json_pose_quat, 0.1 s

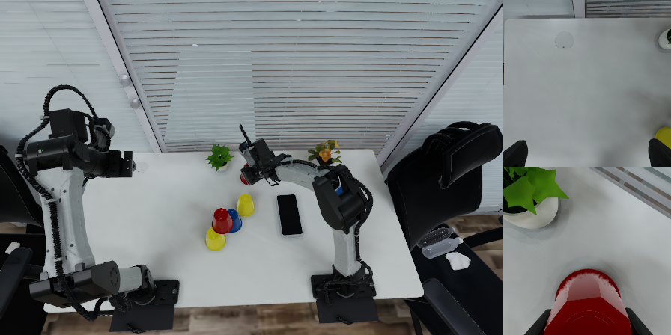R 414 -27 48, 46 32 -83, 57 -82 0, 56. L 273 353 309, 48 -1 -88, -1 -100 1, 94. Camera -151 8 926, 56 -4 -83, -4 -100 2
{"right": {"position": [0.414, -0.027, 0.048], "rotation": [0.086, -0.913, -0.286, -0.278], "gripper": 0.056}, "left": {"position": [0.273, 0.353, 0.309], "rotation": [0.006, 0.969, -0.003, 0.248], "gripper": 0.094}}

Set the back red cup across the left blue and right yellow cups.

{"right": {"position": [0.402, -0.031, 0.088], "rotation": [0.088, -0.911, -0.295, -0.274], "gripper": 0.054}}
